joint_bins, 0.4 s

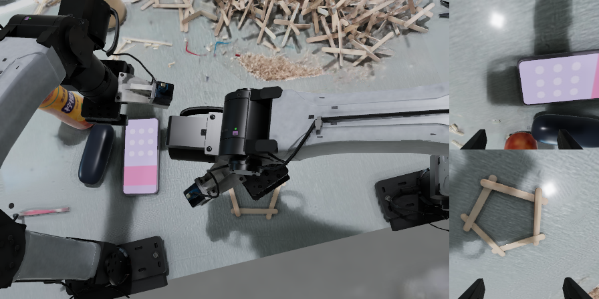R joints 70 103 80 -67 0 -39, 109 3 105, 0 1 -100, 94 33 0, 69. L joints -20 98 72 -65 0 89, 282 210 97, -1 1 -100, -95 32 1, 62. Camera 11 6 707, 22 6 -97, -23 -97 -11

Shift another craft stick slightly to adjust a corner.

129 127 128 127 128 129 189 128 128 128 128 128 128 164
